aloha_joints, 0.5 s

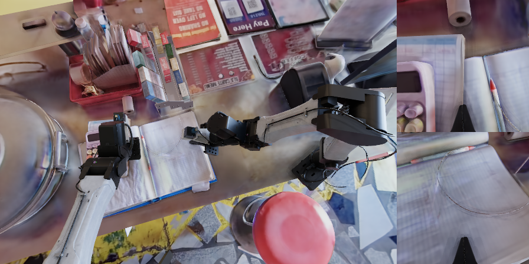R joints 41 108 43 24 -7 -6, 321 -93 169, 49 58 -65, 76 -64 0, 0. L joints -37 129 100 -32 -8 -1, 450 88 197, 46 -18 -87, -53 -84 -11, 0. Camera 154 4 910, 24 -18 -95, -62 -79 -1
[-0.652, 2.254, 1.750, -0.563, -0.139, -0.021, 0.00, 0.721, 1.884, 0.757, 0.412, -0.117, -0.103, 0.00]

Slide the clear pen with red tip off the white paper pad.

[-0.664, 2.264, 1.734, -0.545, -0.161, -0.023, 0.00, 0.721, 1.885, 0.756, 0.412, -0.117, -0.103, 0.00]
